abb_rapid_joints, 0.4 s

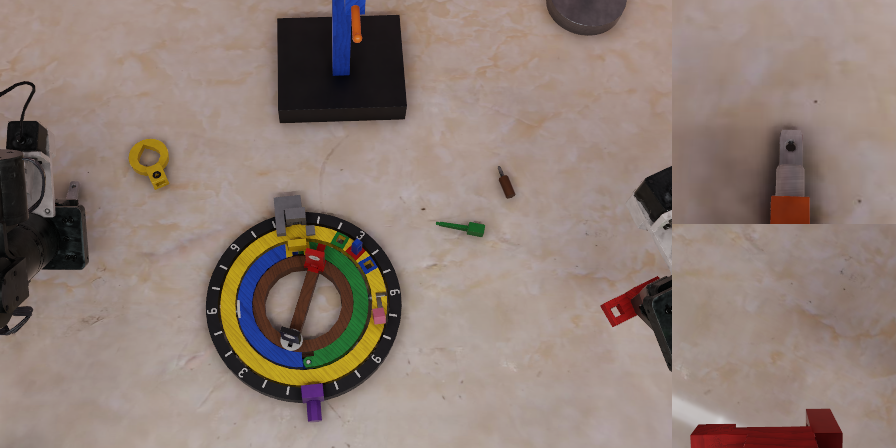R joints -2 55 50 -64 -11 -26, 204 -282 171, 38 18 -91, 43 -90 0, 25. L joints -1 89 31 6 0 -1, 342 300 27, 61 -1 -79, -1 -100 0, 28. Camera -6 -1 845, 39 0 -92, 0 -100 0
T_ROB_R: MoveAbsJ [-1.8,54.6,50.4,-64.0,-10.9,-26.1], vmax, fine, tool0;
T_ROB_R: g_MoveTo 25.2;
T_ROB_L: MoveAbsJ [-1.4,88.9,30.7,5.8,0.0,-0.6], vmax, fine, tool0;
T_ROB_L: g_MoveTo 28.0;

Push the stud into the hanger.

T_ROB_R: g_MoveTo 14.7;
T_ROB_L: MoveAbsJ [-1.1,92.1,30.9,9.3,0.9,0.1], vmax, fine, tool0;
T_ROB_L: g_MoveTo 28.5;
